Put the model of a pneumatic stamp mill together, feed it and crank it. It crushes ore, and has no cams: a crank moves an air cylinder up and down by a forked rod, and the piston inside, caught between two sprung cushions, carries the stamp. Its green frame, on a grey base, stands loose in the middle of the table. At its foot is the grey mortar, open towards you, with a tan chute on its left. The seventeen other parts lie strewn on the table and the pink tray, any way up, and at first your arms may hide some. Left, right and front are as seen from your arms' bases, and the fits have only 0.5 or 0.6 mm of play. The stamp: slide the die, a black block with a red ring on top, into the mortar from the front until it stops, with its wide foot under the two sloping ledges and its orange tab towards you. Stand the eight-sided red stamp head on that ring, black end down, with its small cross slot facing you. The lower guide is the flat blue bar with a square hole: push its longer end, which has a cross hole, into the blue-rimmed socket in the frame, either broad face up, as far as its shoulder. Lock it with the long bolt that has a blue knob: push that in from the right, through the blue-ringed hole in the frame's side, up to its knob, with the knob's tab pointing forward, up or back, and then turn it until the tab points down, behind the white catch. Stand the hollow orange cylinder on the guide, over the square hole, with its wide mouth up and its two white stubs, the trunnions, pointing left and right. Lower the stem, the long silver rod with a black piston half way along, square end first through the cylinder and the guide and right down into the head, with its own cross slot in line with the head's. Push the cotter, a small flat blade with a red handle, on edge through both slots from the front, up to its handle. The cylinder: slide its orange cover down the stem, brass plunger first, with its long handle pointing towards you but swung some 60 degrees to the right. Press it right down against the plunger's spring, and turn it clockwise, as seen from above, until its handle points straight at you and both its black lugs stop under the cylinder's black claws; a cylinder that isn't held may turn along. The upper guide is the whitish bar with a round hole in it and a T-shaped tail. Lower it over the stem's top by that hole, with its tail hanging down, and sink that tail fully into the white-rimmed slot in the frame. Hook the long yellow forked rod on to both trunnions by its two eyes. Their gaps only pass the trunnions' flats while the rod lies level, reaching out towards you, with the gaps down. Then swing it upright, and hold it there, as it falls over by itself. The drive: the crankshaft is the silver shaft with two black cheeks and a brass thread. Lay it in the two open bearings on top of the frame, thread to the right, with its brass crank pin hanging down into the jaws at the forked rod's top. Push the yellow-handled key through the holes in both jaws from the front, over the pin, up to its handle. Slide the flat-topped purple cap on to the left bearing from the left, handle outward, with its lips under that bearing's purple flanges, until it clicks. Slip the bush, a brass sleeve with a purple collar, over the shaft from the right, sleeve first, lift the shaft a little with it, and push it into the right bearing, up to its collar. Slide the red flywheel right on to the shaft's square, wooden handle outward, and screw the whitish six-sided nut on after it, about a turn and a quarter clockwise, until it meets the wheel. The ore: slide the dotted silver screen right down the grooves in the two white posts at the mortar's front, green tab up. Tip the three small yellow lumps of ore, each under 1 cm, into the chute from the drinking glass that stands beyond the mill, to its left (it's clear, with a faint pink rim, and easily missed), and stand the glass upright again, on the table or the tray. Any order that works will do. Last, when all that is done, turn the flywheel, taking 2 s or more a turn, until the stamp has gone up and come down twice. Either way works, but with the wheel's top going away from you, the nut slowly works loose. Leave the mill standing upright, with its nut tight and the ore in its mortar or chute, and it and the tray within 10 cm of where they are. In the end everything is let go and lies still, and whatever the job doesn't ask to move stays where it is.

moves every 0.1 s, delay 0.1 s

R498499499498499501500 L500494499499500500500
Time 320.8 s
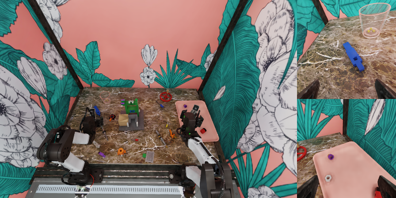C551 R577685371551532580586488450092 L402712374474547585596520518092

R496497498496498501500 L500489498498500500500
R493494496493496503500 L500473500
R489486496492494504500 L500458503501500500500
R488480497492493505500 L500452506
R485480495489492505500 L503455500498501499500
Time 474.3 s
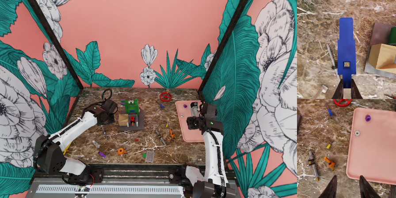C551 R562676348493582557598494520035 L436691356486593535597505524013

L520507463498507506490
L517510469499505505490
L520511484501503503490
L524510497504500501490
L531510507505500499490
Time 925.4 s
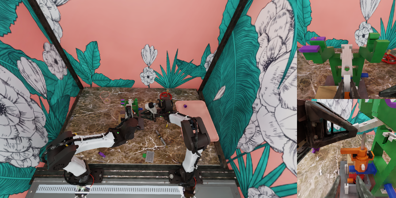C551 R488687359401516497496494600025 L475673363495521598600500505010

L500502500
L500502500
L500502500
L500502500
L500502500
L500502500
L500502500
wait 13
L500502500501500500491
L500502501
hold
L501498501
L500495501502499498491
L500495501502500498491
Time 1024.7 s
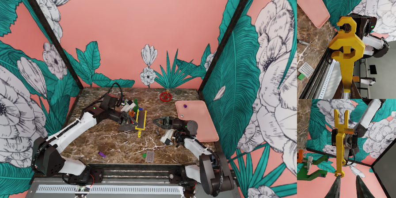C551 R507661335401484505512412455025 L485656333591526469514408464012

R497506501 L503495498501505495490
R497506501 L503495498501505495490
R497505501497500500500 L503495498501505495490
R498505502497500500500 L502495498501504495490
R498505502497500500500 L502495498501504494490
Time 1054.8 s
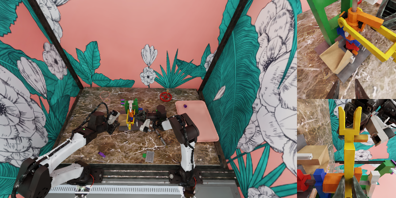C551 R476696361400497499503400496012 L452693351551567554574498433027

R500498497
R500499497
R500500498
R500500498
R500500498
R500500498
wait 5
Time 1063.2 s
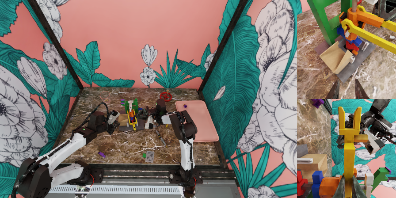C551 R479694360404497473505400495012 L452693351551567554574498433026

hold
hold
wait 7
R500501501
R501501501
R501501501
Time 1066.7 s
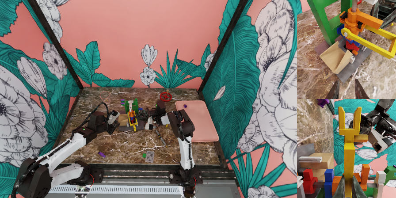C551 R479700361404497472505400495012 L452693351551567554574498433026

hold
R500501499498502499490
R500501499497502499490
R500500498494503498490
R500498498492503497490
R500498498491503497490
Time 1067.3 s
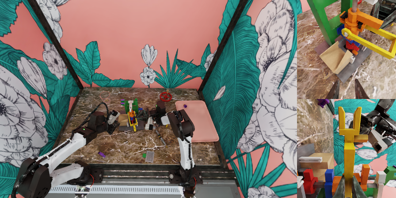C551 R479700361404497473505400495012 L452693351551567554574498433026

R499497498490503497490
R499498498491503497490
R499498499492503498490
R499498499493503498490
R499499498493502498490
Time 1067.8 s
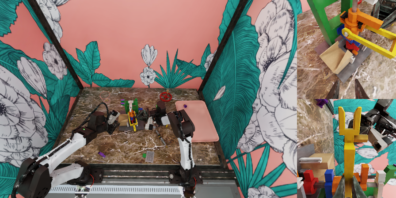C551 R479700361404497474504400498012 L452693351551567554574498433026

R499499498494502498490
R499499498494502498490
R499499498495502498490
R499499499495502498490
R499499499495502498490
R499499498495502498490
R499499498495502498490
R499499498495502498490
R499499499495502498490
R498498498492502497490
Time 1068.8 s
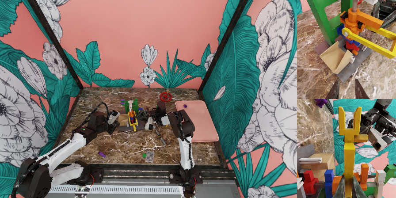C551 R479700360403496474504400499011 L452693351551567554574498433026

R497498497491503497490
R496496497485505496490
R496494497481507496490
R495492498476508495490
R495491499474508495490
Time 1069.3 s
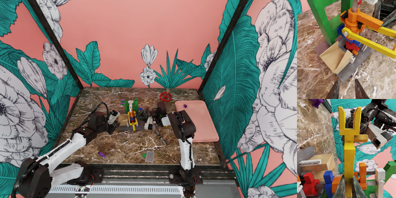C551 R479698360402497479501400509012 L452693351551567554574498433026

R495491501472509496490
R495491502472509496490
R496491503471509496490
R497492504470508496490
R498492505471505497490
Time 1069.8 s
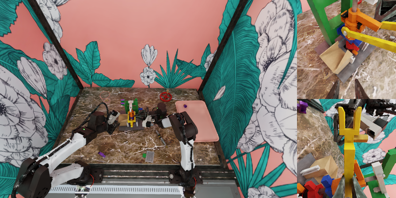C551 R478694359401497489499407536012 L452693351551567554574498433026

R499492507472504497490
R499492507473503497490
R499493507474502497490
R498494506477501498490
R498495505479501498490
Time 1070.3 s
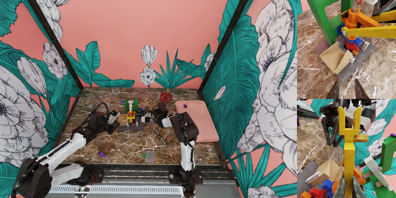C551 R477691360400497493498420560011 L452693351551567554574498433026

R499496504483501498490
R499497504487500498490
R499498503490500499490
R499499502492500499490
R500499502494500499490
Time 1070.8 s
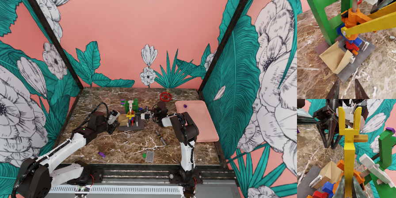C551 R477689361400497494498428569011 L452693351551567554574498433026

R500499502495500499490
R500500501495500499490
R499499502493500499490
R499498503491500499490
R499496505485500498490
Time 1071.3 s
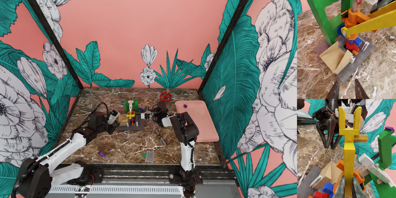C551 R477689361400497494498429571012 L452693351551567554574498433026

R499495506480500498490
R499494508475500498490
R500494509473500498490
R500496508478500498490
R499496508479499498490
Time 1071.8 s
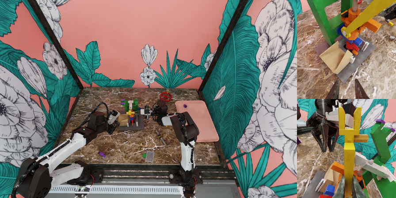C551 R477687362400498495497446584012 L452693351551567554574498433026

R499497509479499498490
R499497509478499498490
R499498509480500499490
R499498508483499499490
R499499507485499499490
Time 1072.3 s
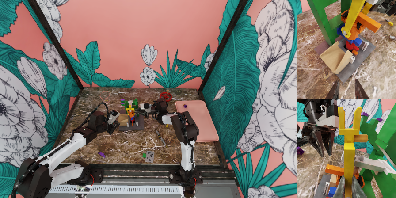C551 R477685365400499496497465594012 L452693351551567554574498433026

R499499506489499499490
R499499504492499500490
R499500503495499500490
R499500503497499500490
R499500502
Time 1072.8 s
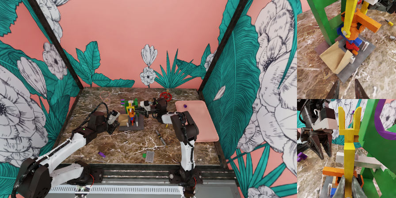C551 R476684366400499496497478597011 L452693351551567554574498433026

R499500502
R499500502
R499500502
R499500502
hold
hold
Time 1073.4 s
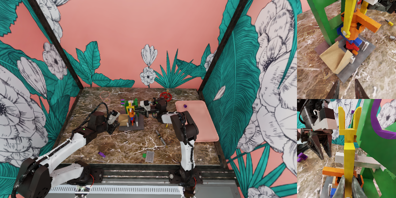C551 R476684366400499496496479598012 L452693351551567554574498433026

hold
R500500501498500500490
R500500502497500500490
R500499504492500500490
R500499506488500499490
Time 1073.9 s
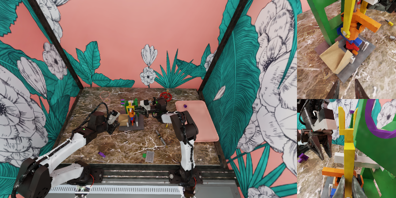C551 R476684367400499495495482598012 L452693351551567554574498433026

R500499507485501499490
R500500507483501499490
R500500507484501499490
R500500506485501499490
R500500505487501499490
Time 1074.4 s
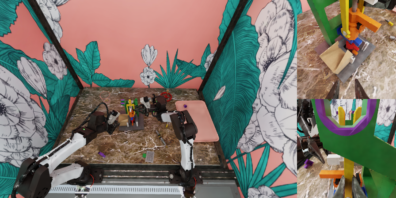C551 R476683369400500495495499600012 L452693351551567554574498433026

R500500505489501499490
R500500504492500500490
R500500503495500500490
hold
hold
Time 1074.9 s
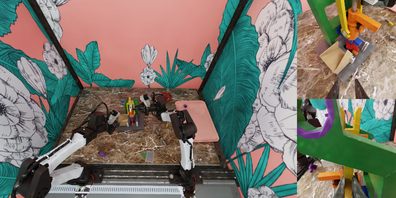C551 R476683371400500495495512599012 L452693351551567554574498433026

hold
hold
hold
R500500500501501500515
R500500500500500500515
R500500500500500500512
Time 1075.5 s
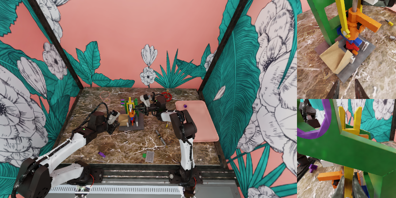C551 R476683371400500495495513599019 L452693351551567554574498433026

hold
hold
R499498499
R499498499
R499498499
R499498499
R499498499
R500498499
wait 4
R505499500
R510499500
R516499500
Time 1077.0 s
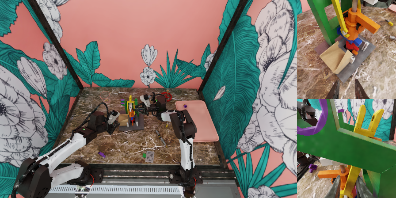C551 R476683371400500495495513599025 L452693351551567554574498433026

R520499499
R520499497
R515498495
R511496491
R508495488
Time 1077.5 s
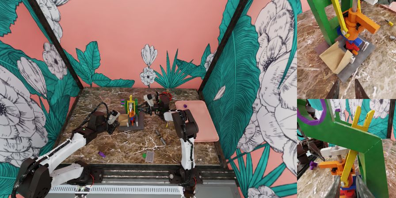C551 R482684373400500496496514599025 L452693351551567554574498433026

R508494486
R509492487
R508490488
R506491488
R504492490
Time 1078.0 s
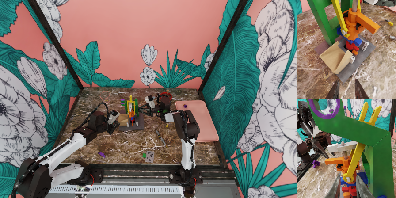C551 R484685370400501496496515599025 L452693351551567554574498433026

R504493492
R503493494
R503493494
R503493494
R503493494
R503493494
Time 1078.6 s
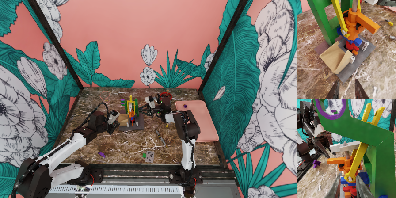C551 R484685369400500496496514599025 L452693351551567554574498433026

R502494496
R502496498
hold
hold
hold
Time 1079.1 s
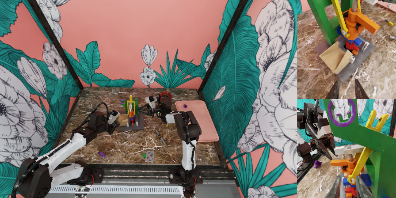C551 R485683368400500495495512599025 L452693351551567554574498433026

hold
R504502500498503498500 L504500499498503503514
R507503499496505496500 L508499497496505505507
R518503495494510492500 L514496497497511510500
R527503492493514489500 L518494497500515513500
R536506490491518486500 L521494495501519516500
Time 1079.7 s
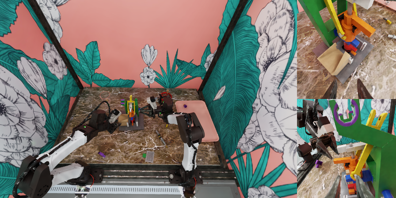C551 R488681366400503500500516599025 L455692351551570551571500429034

R540510490490519484500 L521497492501521517500
R540515490488520482500 L521498491501522518500
R540520489486520481500 L520498489502523519500
R540521486485520481500 L519499488502523519500
R541521485485520481500 L518499487502524519500
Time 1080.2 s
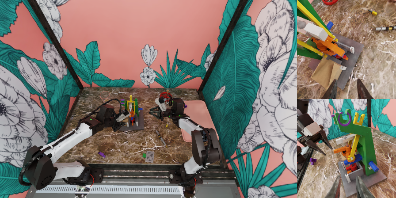C551 R503677362405520525528519594025 L466687350550577540548514413034

R541515487486520482500 L517500486501524519500
R541508489488519482500 L517500485501524519500
R541503490489519483500 L516501484502524518500
R542497491490519483500 L515501483502524517500
R542495490491519484500 L513502482502525517500
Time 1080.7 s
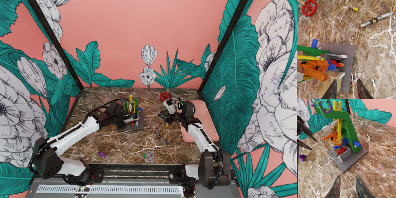C551 R518677359420541545556520581025 L475684346546584530517525405034

R542496489491519484500 L514501482502525517500
R542500486489519484500 L514502482502525517500
R543502486488519484500 L514504481501526516500
R544502486488520484500 L516508483500526515500
R544501485488520484500 L519510484499527514500
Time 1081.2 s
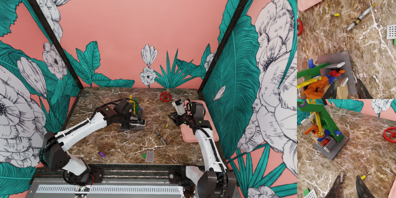C551 R534674355443557559578514561025 L483682341541589522483531406034

R544501484487520484500 L524515488498528512500
R544499484487521485500 L527519491498529510500
R542500484487520486500 L529526494497529509500
R540502484488519487500 L531529496497529507500
R529502488490514490500 L522523494496523505500
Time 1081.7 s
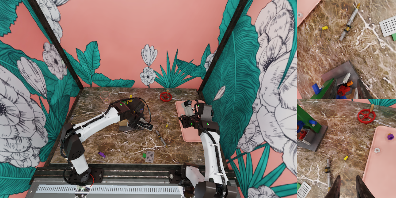C551 R549674351471572563593505538025 L495687342536593511451529418034

R524502490491511491500 L521524495496522504500
R522500491492510492500 L523526495496523504500
R520499494494509493500 L522524496496520503500
R519498495495508494500 L522532494495521504500
R517498496495507494500 L521535492494522504500
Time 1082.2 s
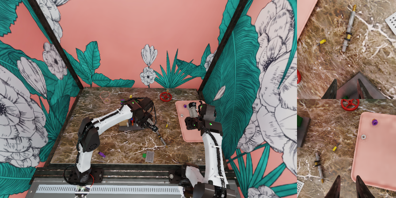C551 R558675348486579559597499525025 L504695345535593505433529431034

R513496497496506496500 L516525492495518503500
R510497499497504497500 L514526491495517502500
R508498499497503497500 L511526491494517502500
R505499501498502498500 L508524501495513502500
R503499502 L502526508494509503500
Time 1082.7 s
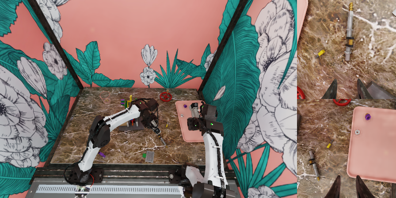C551 R562676347494582557598495518025 L512704349534594498420528447034

R502499503 L497529499494505505500
R501499504 L496529491494503505500
R500499504 L497529485494502505500
R500499504 L498530484494502505500
R500499504 L499529484495502505500
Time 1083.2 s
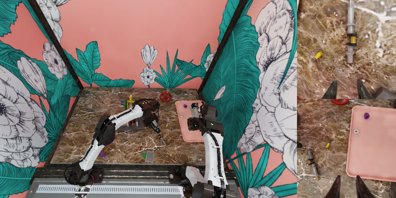C551 R562676347495582557598494517025 L513711352533594496417527451034

R501498504 L499525485495501505500
R500498504500499500500 L497519488495501505500
R500499505 L496513491496501504500
R499499505500498499500 L495509492496500504500
R498499505 L495505494497500503500
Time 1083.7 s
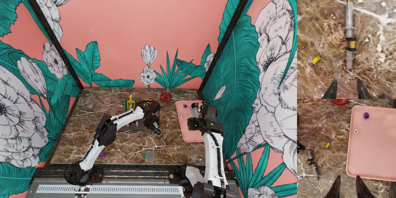C551 R562676347495582557598494517025 L514713350533594496416527452034

R498499505500497500500 L496503495497500502500
R499499505 L496503495497500502500
R499499505 L496503495497500502500
R498499506 L496503494497501502500
R498499506 L496503494497501502500
R498499505 L496503494497501502500
R498499505 L496503494497501502500
R498499505 L496503494497501502500
R498499506 L496503494497500502500
R498499506 L497502495497500502500
R498498505 L498502496
R498497505 L499501497
R498497505 L500502498
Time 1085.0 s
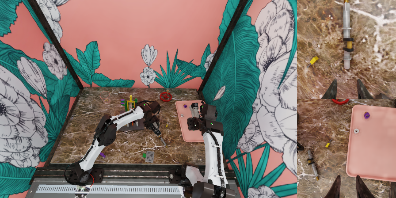C551 R562677347495583556598494518025 L513713350532595495416525452034

R498497505 L500502498
R498497505 L500503498
R498497505 L500504498
R498497505 L500504498
R499497504 L500503498
R499496503 L500503498
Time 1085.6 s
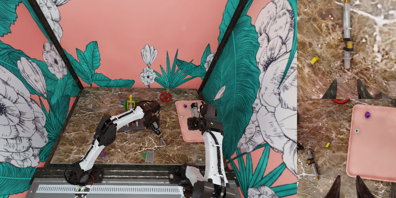C551 R562677347494583555598495518025 L513713350532595495416525452034

R500496502 L500504498
R500497502 L500504498
R500497502 L500504498
R500497502 L500504498
R500497502 L500504498
R500497502 L500504498
R500497502 L500503498
R500497501 L500502498
R500498501
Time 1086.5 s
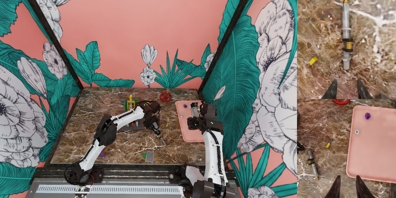C551 R562677347494583556598495519025 L513714349531595494416525452034

R500498501
R500498501
R500498501
R500498501
R500498501 L502503500
R500498501 L503507499
R500498501 L505511498
L506515498
L508518497
L508519496
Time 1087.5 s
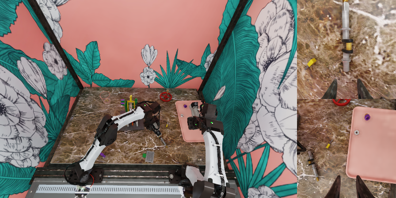C551 R562676348494582557598494519025 L514716349531595493416524452034

L506517496
L505516496
L504515497
L504516496
L503515496
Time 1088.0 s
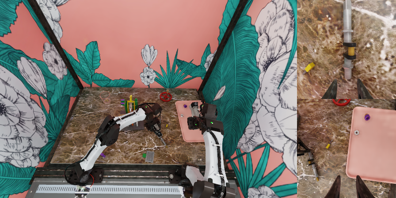C551 R562676348494582557598494519025 L516719349532595493416525452034

L503514496
L503513496
L502512496
L501510496
L500509496
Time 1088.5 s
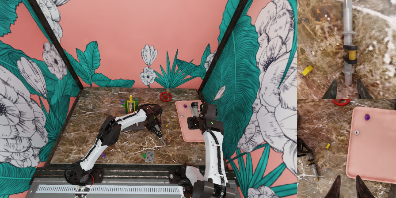C551 R562676348494582556598494519025 L517721349532594493416525452034

L500508497
L500508497
L500508497
L500508497
L500508497
L500508497
L500508497
L500508497
L500508497
L500508497
L500508497
L500508497
L500507497
L499506497
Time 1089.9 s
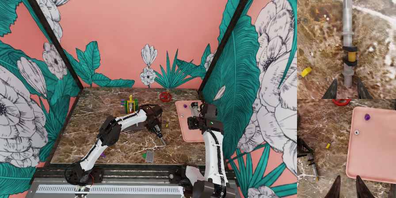C551 R562676348494582556598494519025 L517722349532595493416525452034

L499505498
L499504498
L500502499
L500502499
L500502499
L500502499
L500502500
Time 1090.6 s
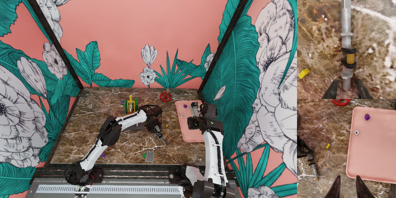C551 R562676348494582556598494519025 L517723348532595493416524452034

hold
hold
L499501501500500500466
L499501501500500500466
L499501501500500500487
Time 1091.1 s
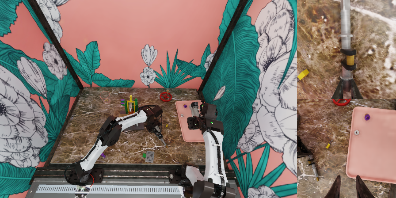C551 R562676348494582556598494519025 L517723348532595493416524452013

L499501501500500500489
L499501501500500500489
L499501501500500500489
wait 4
L499494501
L499488500
L499480500
L499471500
L500469501
L501471502
